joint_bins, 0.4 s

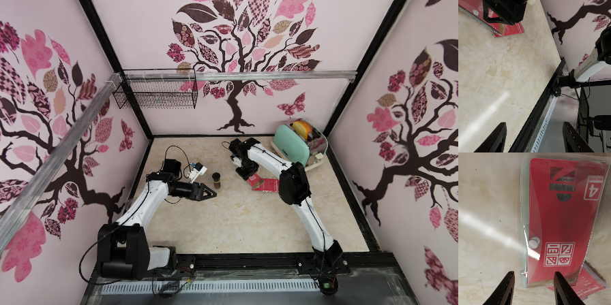R joints 36 143 131 -81 5 -2, 393 -37 62, 3 -9 -100, 63 -78 9, 40. L joints -5 76 53 -54 63 11, 225 138 198, 4 -89 -46, -42 -43 80, 57. Camera -129 64 881, 64 -1 -76, -2 -100 -1

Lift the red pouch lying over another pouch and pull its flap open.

128 130 119 139 127 128 111 128 128 128 128 128 128 155
